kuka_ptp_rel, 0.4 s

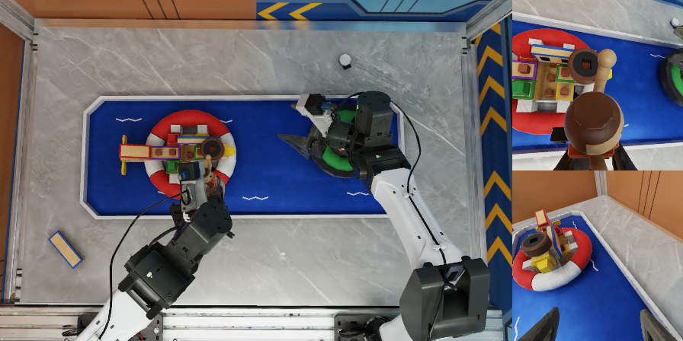R joints 10 119 80 -2 -53 -25, 479 -88 127, 32 86 -39, 90 -40 -15, 73. L joints -43 87 68 -36 -17 -44, 323 74 165, 60 -15 -78, 4 -97 22, 31. Camera 301 -10 860, 10 -1 -100, 1 -100 1

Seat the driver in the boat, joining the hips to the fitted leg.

R: PTP_REL {A1 3.81, A2 4.00, A3 2.49, A4 1.34, A5 -4.57, A6 -6.57}
R: GRIP(73.8)
L: PTP_REL {A1 -0.56, A2 1.06, A3 -19.16, A4 27.00, A5 -12.93, A6 10.13}
L: GRIP(0.0)
